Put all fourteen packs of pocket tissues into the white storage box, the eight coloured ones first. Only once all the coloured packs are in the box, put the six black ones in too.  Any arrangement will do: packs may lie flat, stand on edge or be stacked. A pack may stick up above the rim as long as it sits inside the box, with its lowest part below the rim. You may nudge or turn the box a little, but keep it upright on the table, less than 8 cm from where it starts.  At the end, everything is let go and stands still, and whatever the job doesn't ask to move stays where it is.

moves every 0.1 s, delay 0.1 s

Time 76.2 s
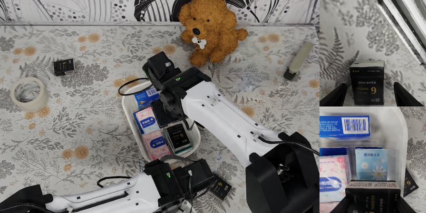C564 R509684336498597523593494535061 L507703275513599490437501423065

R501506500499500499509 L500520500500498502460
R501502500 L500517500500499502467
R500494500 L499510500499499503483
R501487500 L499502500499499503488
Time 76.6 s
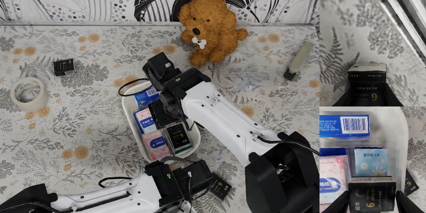C564 R509685336498597523593494535070 L507704275514599491437501422038

R501476501 L499493500499499503488
R502470500 L500483500500499502488
R513468504501496503500 L494463510501494502490
R524469507501491507500 L487447518501489502490
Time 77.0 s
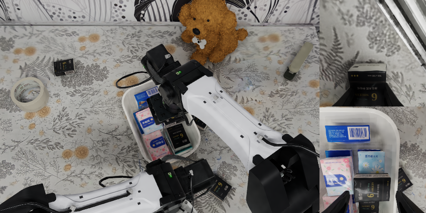C564 R508678337497597524593494535070 L506701274512599490437499422038

R540473507505481514500 L476436535502479502490
R551471509509472521500 L464437552503470503490
R549478503516464525500 L456449563502463505490
R537485503522458528500 L455460566501460507490
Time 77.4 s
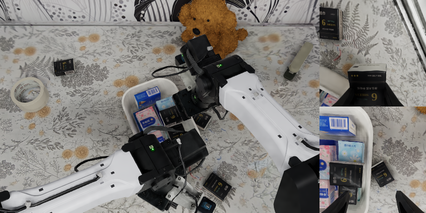C564 R526675338485596523589504545070 L502681286516599495454503411038

R520503497524459526500 L460470569501458506490
R507513495525461523500 L464476572501458505490
R493519497523468518495 L469493577500458504490
R487518502521475514495 L472505581499459504490
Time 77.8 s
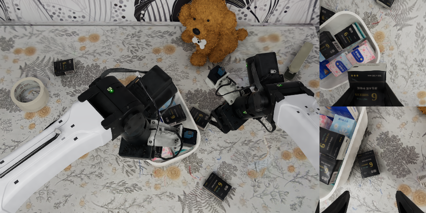C564 R540683335458587525572515568069 L491666310517598505494506400038

R482510508519482510500 L479521577499464503490
R483510511514488508500 L486531572499468502490
R487509509510492506500 L492542552499478502490
R488507506507494505500 L496546539499485502490
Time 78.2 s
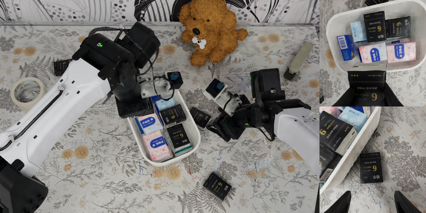C564 R538690335449581530561509579065 L486669334514598511529507404038

R489504503505494504500 L498541524500491502490
R489503501504494504500 L500535519501494501490
R490502500503495504500 L500531515501496502490
R491501498502495504500 L499528514501496502490
